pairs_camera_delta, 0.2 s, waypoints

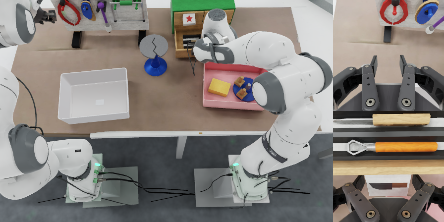R 203 -286 1276, 1 27 96, 100 -4 0, 88. L -490 -370 986, -3 -13 99, 100 -8 2, 44. Camera 1110, -1 -38 -92

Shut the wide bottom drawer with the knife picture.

R: position x=-1 y=-25 z=+8 rotation rx=+6.3 ry=-0.3 rz=-0.5 | L: position x=+0 y=+0 z=+0 grip=-1
